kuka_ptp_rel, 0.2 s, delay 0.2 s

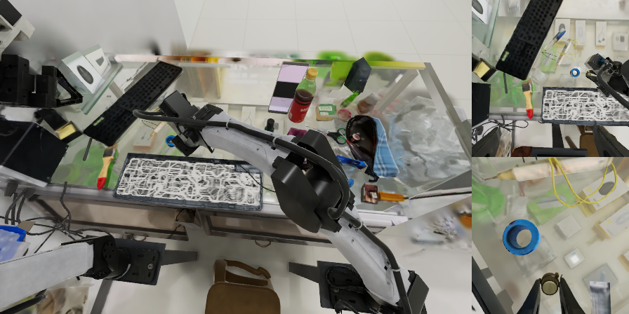R joints 55 148 128 -37 0 0, 359 203 21, 30 44 -84, 82 -57 0, 18. L joints 14 77 99 -85 5 12, 269 361 308, 47 3 -88, 2 -100 -2, 92. Camera 50 -9 555, 45 8 -89, 10 -99 -4

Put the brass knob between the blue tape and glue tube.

R: PTP_REL {A1 0.07, A2 0.40, A3 0.77, A4 -0.60, A5 0.28, A6 -0.08}
R: GRIP(32.8)
